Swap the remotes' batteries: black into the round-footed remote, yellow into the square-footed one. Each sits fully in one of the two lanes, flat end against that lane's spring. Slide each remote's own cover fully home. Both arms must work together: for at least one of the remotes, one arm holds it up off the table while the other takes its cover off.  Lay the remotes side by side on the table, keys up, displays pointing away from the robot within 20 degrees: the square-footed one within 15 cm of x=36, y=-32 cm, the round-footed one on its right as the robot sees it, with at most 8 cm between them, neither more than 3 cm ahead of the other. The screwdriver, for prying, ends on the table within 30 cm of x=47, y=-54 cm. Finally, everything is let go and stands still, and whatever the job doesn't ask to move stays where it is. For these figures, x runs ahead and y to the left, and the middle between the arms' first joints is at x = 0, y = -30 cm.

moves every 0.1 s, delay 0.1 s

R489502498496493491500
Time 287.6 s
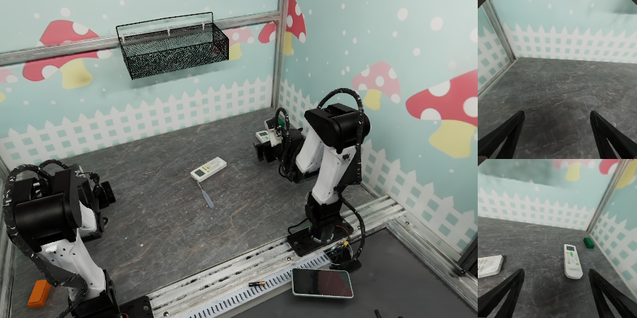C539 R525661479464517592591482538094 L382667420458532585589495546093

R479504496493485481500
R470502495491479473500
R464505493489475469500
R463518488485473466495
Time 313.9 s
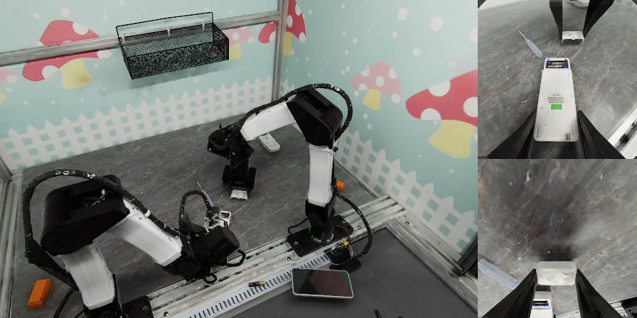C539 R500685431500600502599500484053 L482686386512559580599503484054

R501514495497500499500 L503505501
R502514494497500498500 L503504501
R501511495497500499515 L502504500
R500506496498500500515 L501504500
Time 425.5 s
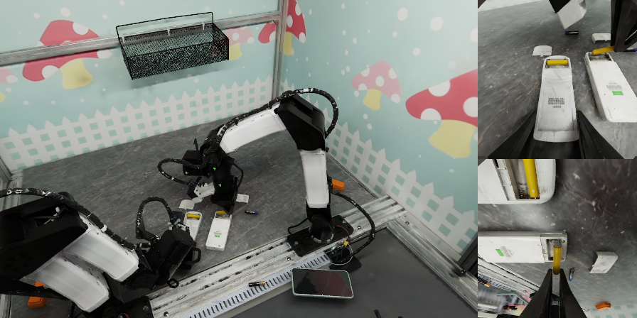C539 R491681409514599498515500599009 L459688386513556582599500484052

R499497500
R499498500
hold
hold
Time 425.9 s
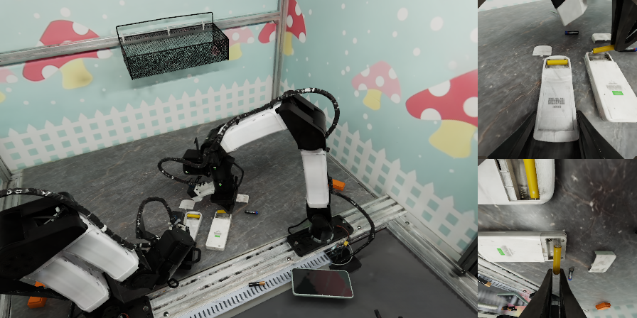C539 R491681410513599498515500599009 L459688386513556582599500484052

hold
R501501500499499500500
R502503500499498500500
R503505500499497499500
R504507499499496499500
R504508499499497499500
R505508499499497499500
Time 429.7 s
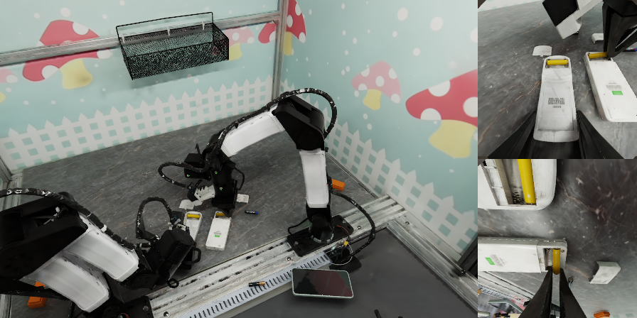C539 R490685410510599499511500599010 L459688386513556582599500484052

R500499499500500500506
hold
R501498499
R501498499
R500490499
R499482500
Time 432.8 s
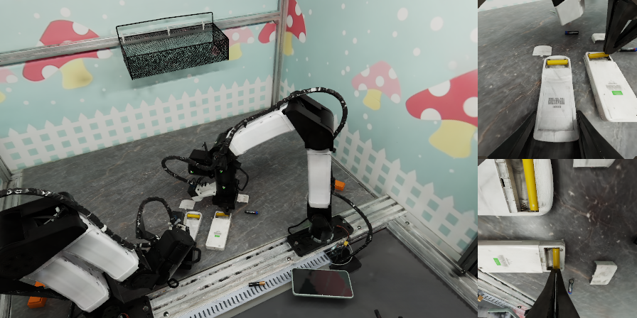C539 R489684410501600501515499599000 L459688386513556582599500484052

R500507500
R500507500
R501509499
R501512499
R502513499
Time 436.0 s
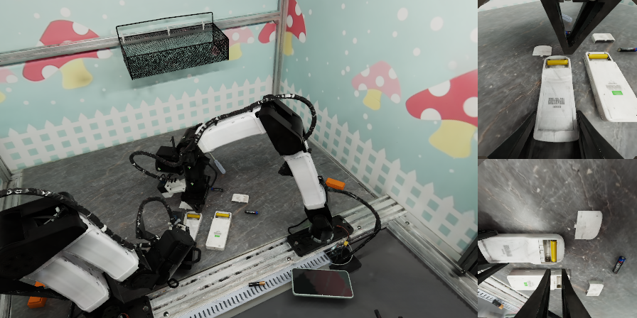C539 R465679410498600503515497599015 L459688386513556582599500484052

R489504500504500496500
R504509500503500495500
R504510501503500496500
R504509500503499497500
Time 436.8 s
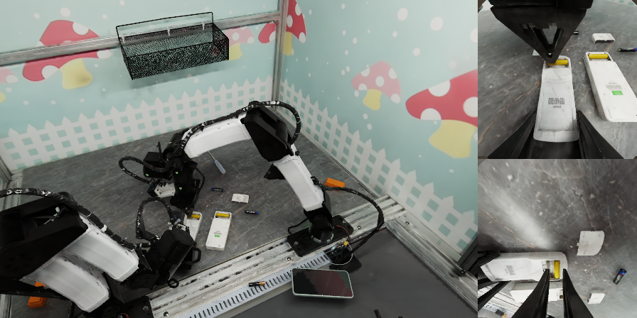C539 R460682410501600505516495599017 L459688386513556582599500484052

R501504500503499498500
R500502500503499498500
R500501500503498499500
R500501500503498499500
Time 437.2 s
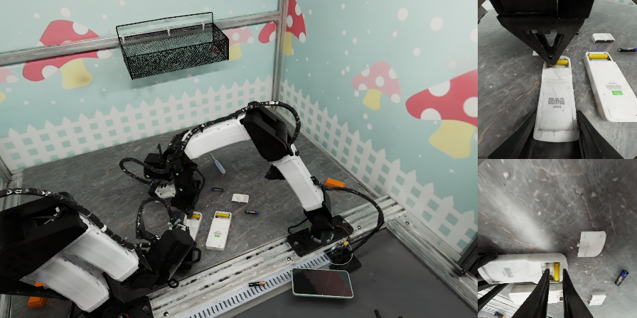C539 R460683410501600505517495598017 L459688386513556582599500484052

R500500500503498499500
hold
hold
hold
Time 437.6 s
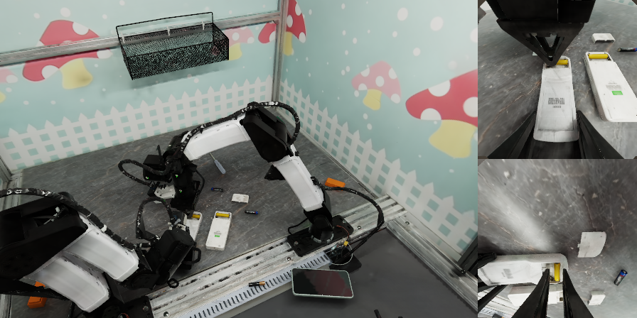C539 R460683410502600507515493599017 L459688386513556582599500484052

hold
hold
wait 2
R500501500503500499500
R500504500507501499500
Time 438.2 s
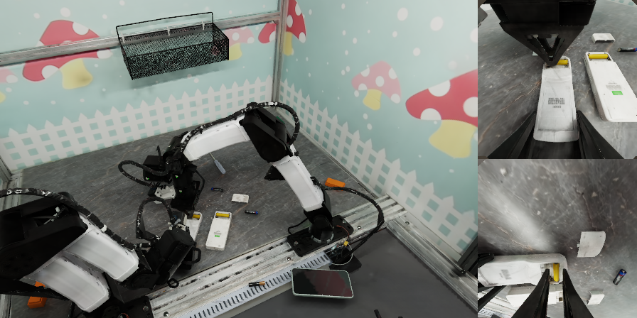C539 R460684410502600508515492599017 L459688386513556582599500484052

R500506500509501499500
R500507500509501499500
R501508502508502500500
R502510503507503500500
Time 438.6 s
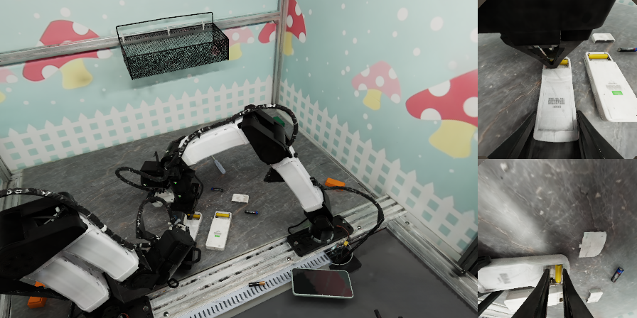C539 R460685409504599515513485598017 L459688386513556582599500484052

R502510503506503500500
R501510502505502500500
R501508502504502500500
R501507502503502500500
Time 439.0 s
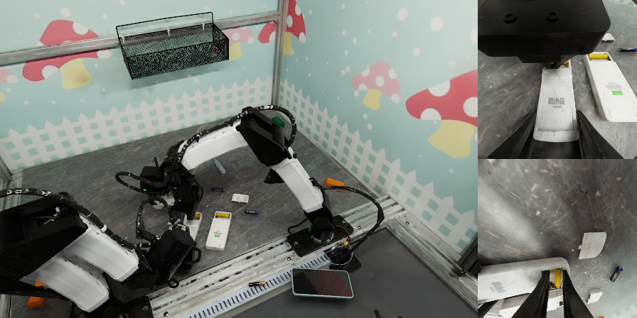C539 R460686409505598520513479597017 L459688386513556582599500484052

R501506501
R501506501
R501506501
R502506501
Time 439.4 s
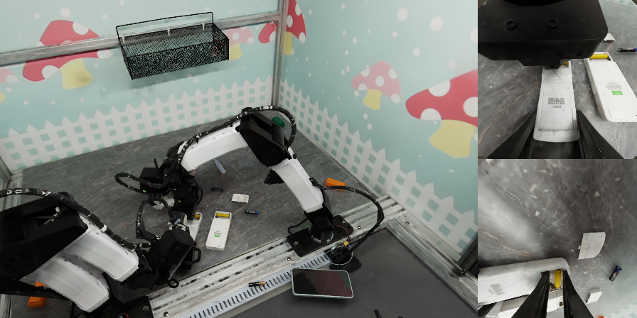C539 R460686409505598522514478597017 L459688386513556582599500484052

R502506501
R502506501
R502506500
R503506500
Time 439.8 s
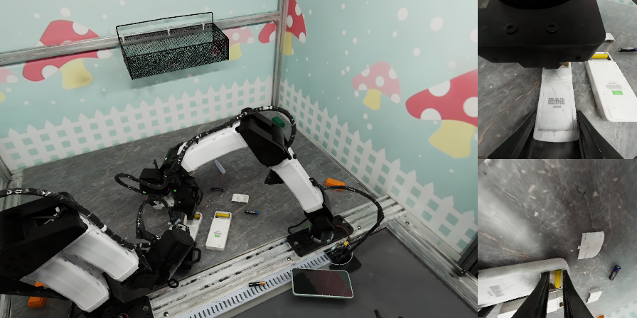C539 R460686409504597523514476596017 L459688386513556582599501484052

R503506500
R503506500
R503506500
R503506500
R503506500
R503505500499501499492
R503506500499501499492
R503506499498501499490
R503506498497501499492
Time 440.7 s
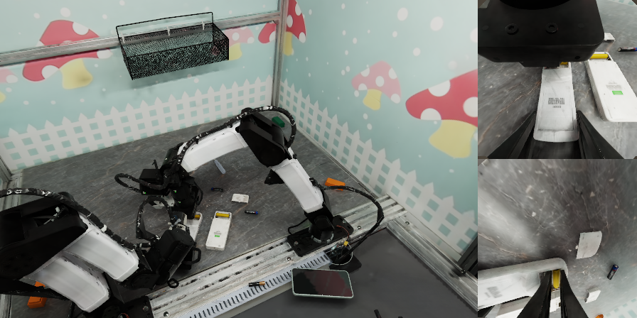C539 R460686410505597525514475596010 L459688386513556582599501484052

R503506497497500499493
R503506497497500499495
R502506496497500499495
R503506497
R502506496
R503506497
R502506496
R502504497496500499492
R501502496494500500492
R500499496493500500492
R498497497492500500492
R497495497491500501492
R496493497490500501492
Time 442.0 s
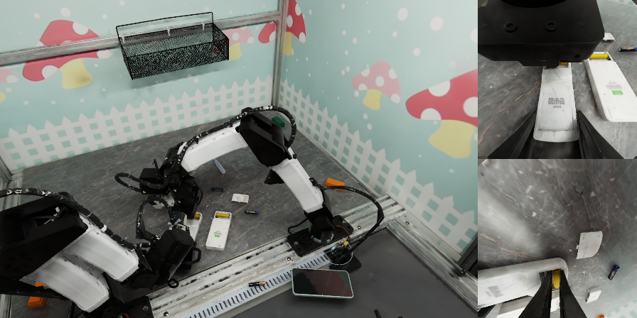C539 R460686410505597524515476596009 L459688386513556582599501484052

R495491497491499501492
R494488497491499501492
R494481497490498502492
R493473497489498503492
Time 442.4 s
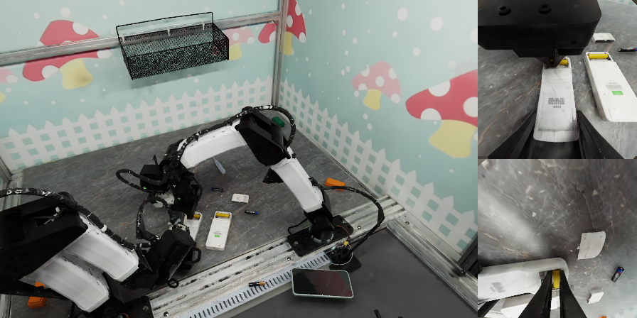C539 R460686410506598517516483597009 L459688386513556582599501484052

R493465497487498504492
R493460497487498505492
R496466498489498504492
R500473498491498502492
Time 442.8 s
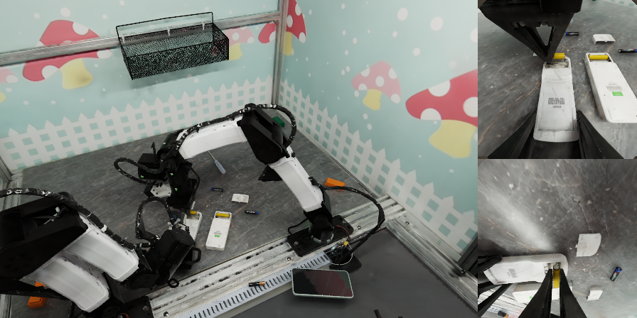C539 R457681410503600507517493598009 L459688386513556582599500484052

R503478497494497502492
R502481497496497502492
R516482498498498507492
R529482498499498512492
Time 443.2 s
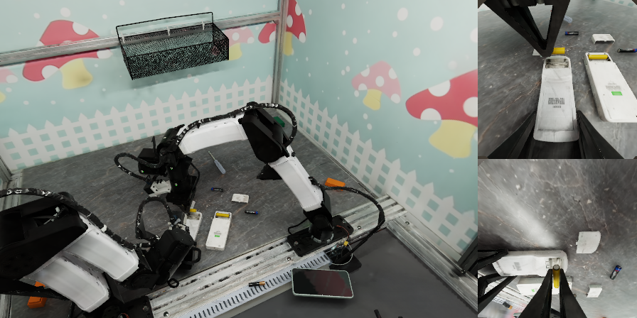C539 R458679409504600503517497599009 L459688386513556582599500484052

R540480499500498516492
R531474502501498522492
R520475503502498525492
R518480503502497524492
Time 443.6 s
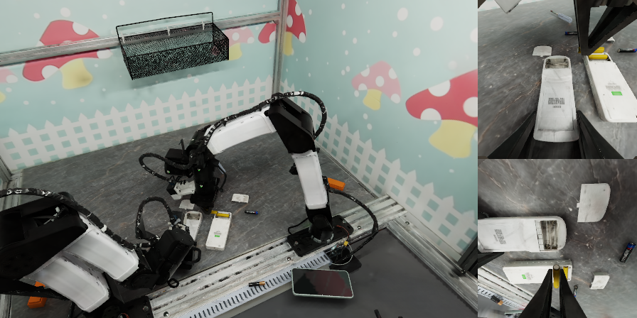C539 R474679408500600503517497598009 L459688386513556582599500484052

R508488502501497520492
R499492503501497516492
R488495503501497513492
R487497502500497511492
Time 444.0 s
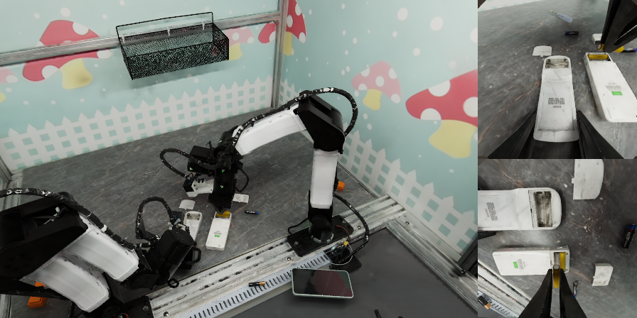C539 R484680408487599504517498598009 L459688386513556582599500484052

R487495502500498509492
R488493502500498508492
R489492502500498507492
R491493501500498506492
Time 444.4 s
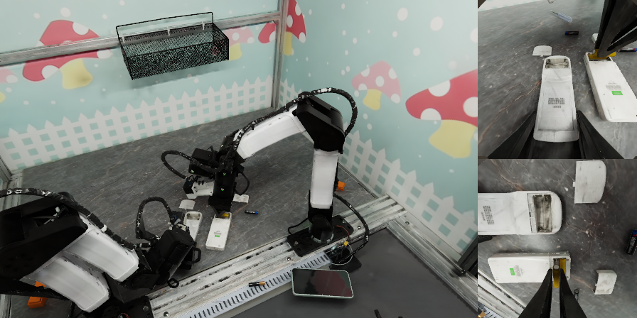C539 R482682409483598505517498599009 L459688386513556582599500484052

R493493501499498505492
R493492501499498505492
R493492501499498505492
R494492501499498505492
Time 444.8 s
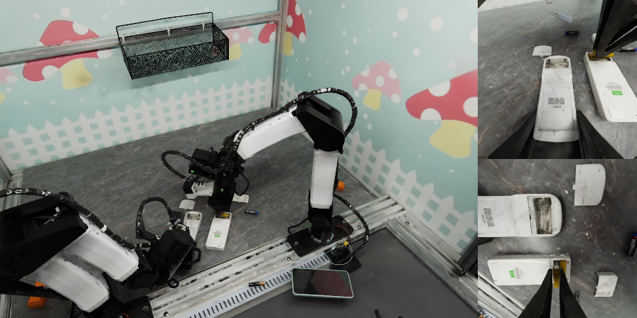C539 R482682409482598505517498599009 L459688386513556582599500484052

R494492501499498504492
R495492501500498504492
R496492500500499503492
R496492500500499503492
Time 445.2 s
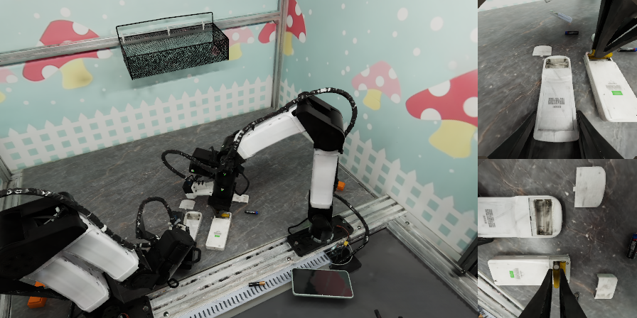C539 R482682409481598504516499599009 L459688386513556582599500484052

R497493500
R497495501
R498497501
R498498501
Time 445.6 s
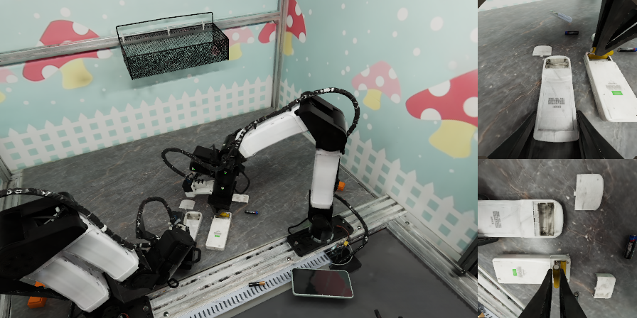C539 R481681409479598504515499599009 L459688386513556582599500484052

R498498500
R498498500
R498498500
hold
hold
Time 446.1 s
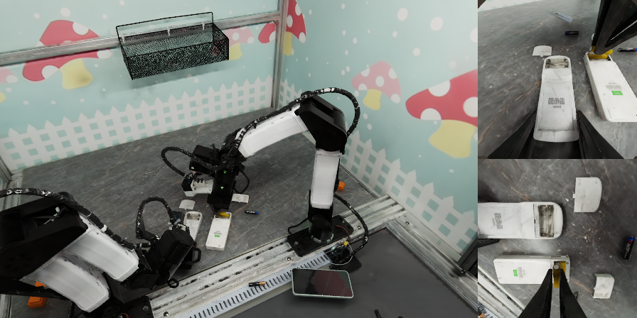C539 R480680409479598504515499599009 L459688386513556582599500484052

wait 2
R502503500
R502506500500501498492
R502508500
R503510500500502497492
R503511500500502497492
R503512500499502496492
R503513500499502496492
R503514499500501497492
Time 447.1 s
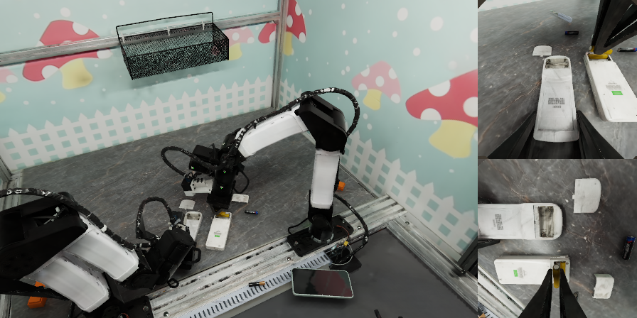C539 R480680409479598504515500599009 L459688386513556582599500484052

R503515499
R504516500
R506517500500502497492
R507517499499502496492
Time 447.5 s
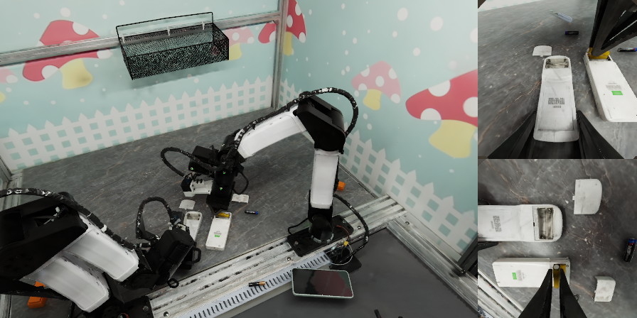C539 R480681409478597504515499599009 L459688386513556582599500484052

R506516499499501496492
R506515499500501496492
R506514499500501496492
R507514499500501496492
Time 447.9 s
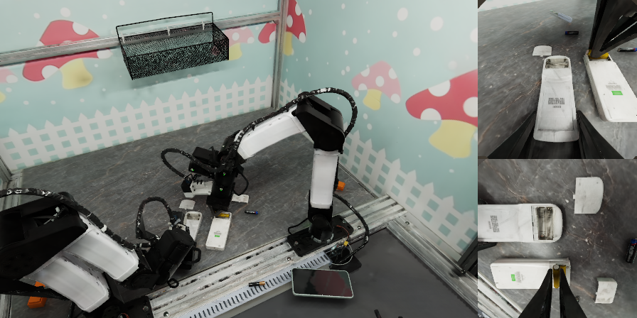C539 R480682409478597504516500599009 L459688386513556582599500484052

R508514499500501496492
R508512499500501496492
R507506499
R506503499
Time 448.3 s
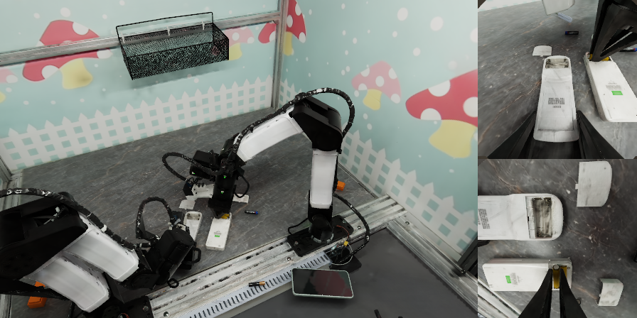C539 R481685409481598503516500599009 L459688386513556582599500484052

R508503499
R508502499
R508500499
R508500499
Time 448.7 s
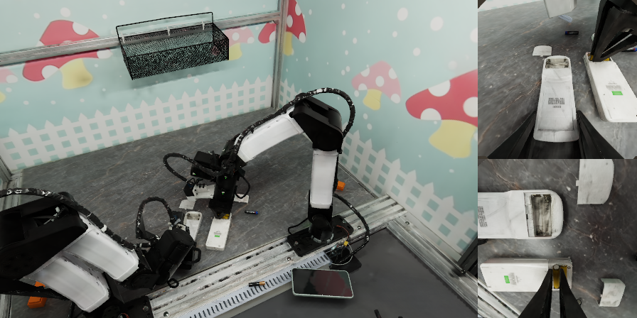C539 R482685409481598503516500599009 L459688386513556582599500484052

R508500499
R507500499
R506501499499501497492
R506502499499501495492
R506501499499500495492
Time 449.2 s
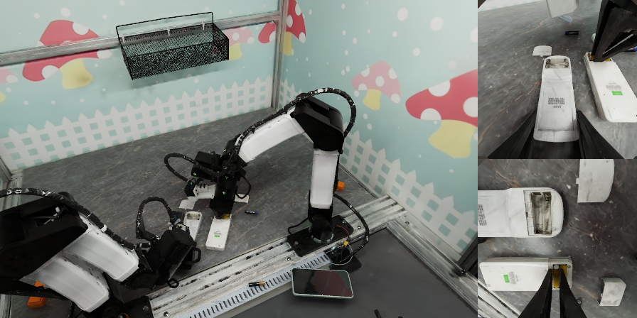C539 R482685409481598503516500599009 L459688386513556582599500484052

R504501499500500496492
hold
hold
R500500501500501498514
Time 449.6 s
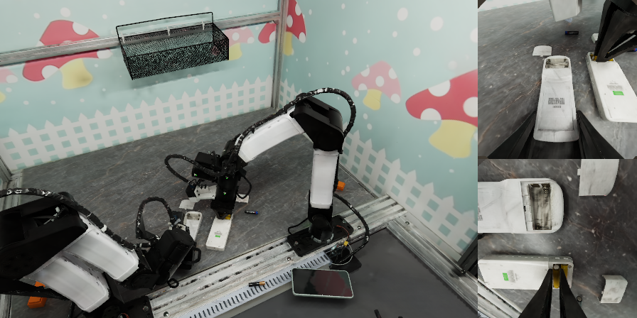C539 R484686408483599503516500599009 L459688386513556582599500484052

R500500501500501499510
R500500501500500499508
R501502499
hold
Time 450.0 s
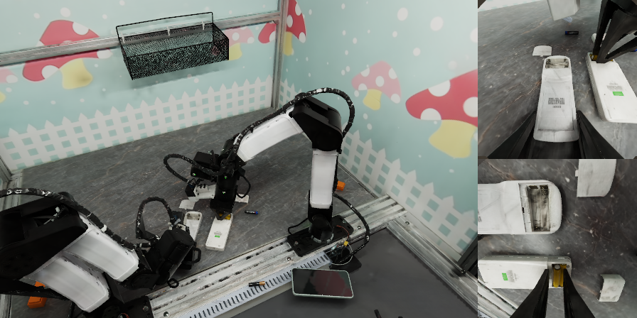C539 R484685409484599503517499599019 L459688386513556582599500484052

hold
R499493500
R498485500
R496481501499500497500
R496481501499499493500
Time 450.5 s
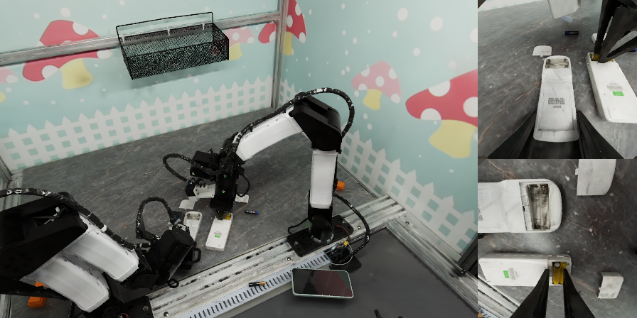C539 R484684409486599503517499599019 L459688386513556582599500484052

R497491500498499488500
R502502499497498483500
R508507498498498485500
R510506498499499490500
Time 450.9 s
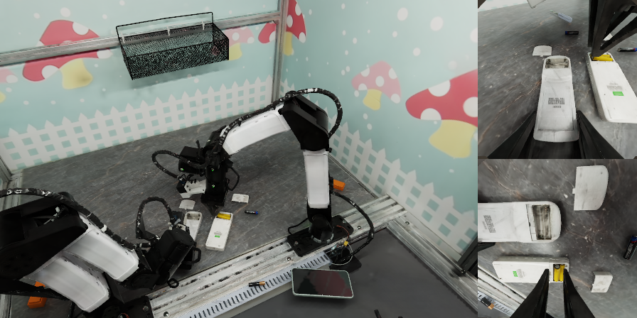C539 R479682409495600501517500599019 L459688386513556582599500484052

R509502499499499495500
R505501500
R503501500
R503501499
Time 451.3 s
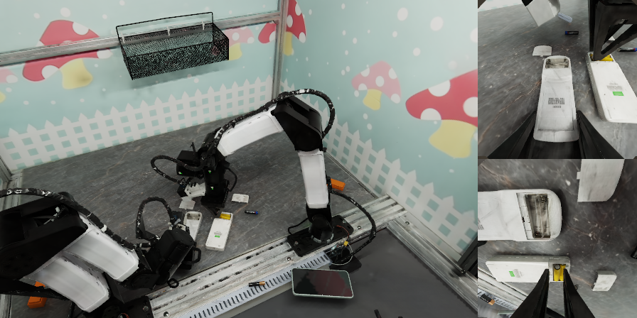C539 R481683409501600500517500599019 L459688386513556582599500484052

R502500499
R502500500
R502500500
R502500500
R502500499
R502500499
R502500500
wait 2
R504500499500501500492
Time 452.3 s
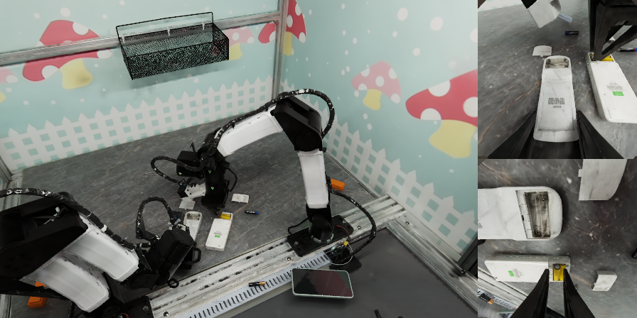C539 R481683409501600500516500599019 L459688386513556582599500484052

R506500498500503500492
R506500498500503500489
R504499499501504501491
R501497500501504502495
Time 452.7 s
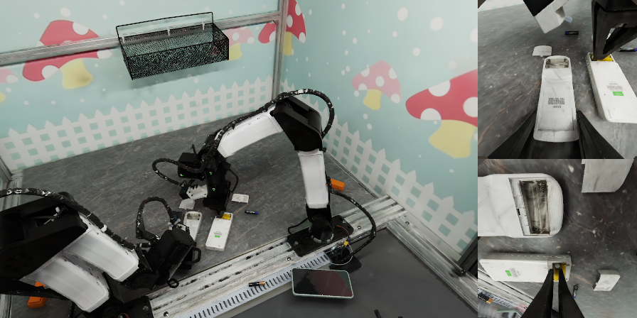C539 R483684409503600500516500599003 L459688386513556582599500484052

R500498499501503502500
R500500499501503503500
R501503499501502503500
R501504499501502502500
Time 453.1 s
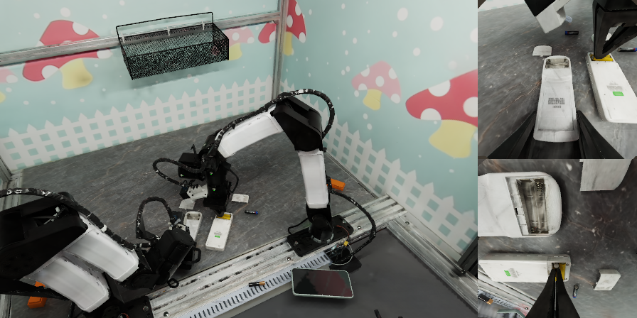C539 R483684409503600500517500598000 L459688386513556582599500484052

R501506499
R502506499
R503508499
R504510498
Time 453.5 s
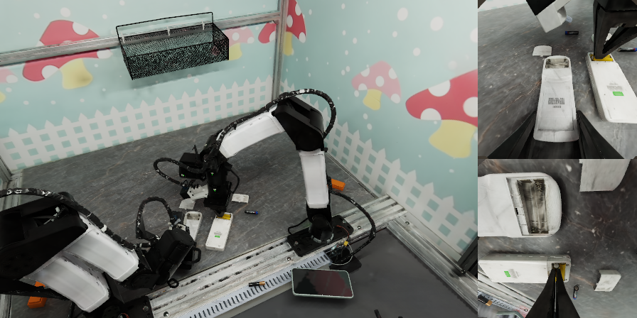C539 R483685409502600500517500598000 L459688386513556582599500484052

R506512498
R505510498
R505510498
R506510498
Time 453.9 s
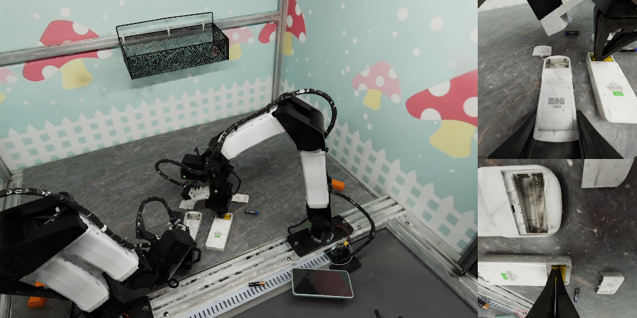C539 R484686409501600500517500598000 L459688386513556582599500484052

R506511498
R506511498
R506511498
R506511498
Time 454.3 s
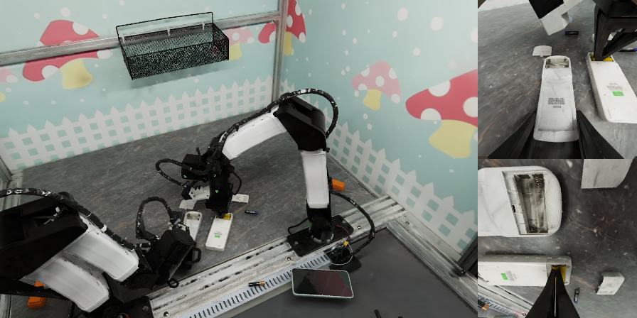C539 R484686409500600501517500598000 L459688386513556582599500484052

R506511498
R506511498
R506511498
R506511498
R506511498
R506511498
R506511498
R506511498
R506511498
R506511498
R505501498
R503490498
R510484502500502498514
R516478505500502499507
R529477512500501501509
R540477518501499502500
